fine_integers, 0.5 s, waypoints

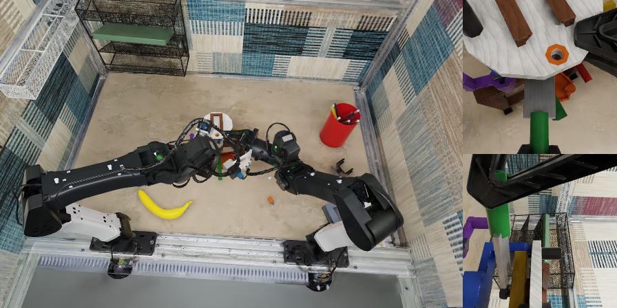R 280 -1 237, 39 92 0, 0 0 100, 7. L 219 56 220, 65 -23 -72, -32 -95 1, 11. Camera -184 -28 946, 49 1 -87, 6 -100 2
27958,-100,23724,3973,20037,20015,689,21883,5639,22003,27604,-4481,11033,1131

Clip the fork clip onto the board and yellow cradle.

27960,-94,23782,3873,19951,19993,0,22125,6026,22171,27616,-4348,11387,0
